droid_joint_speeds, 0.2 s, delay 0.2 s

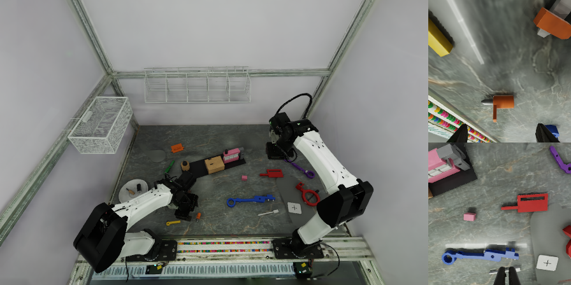R joints 17 95 98 -81 4 17, 326 -223 230, 23 -1 -97, -2 -100 1, 4. L joints -34 74 39 -47 18 -109, 144 141 56, -9 -32 -94, 96 -28 1, 64. Camera -114 58 871, 64 -2 -77, -2 -100 1

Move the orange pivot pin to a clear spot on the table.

[0.00, 0.00, 0.00, 0.00, 0.00, 0.00, 0.96, 0.00, -0.01, 0.00, 0.01, 0.00, 0.00, 0.30]
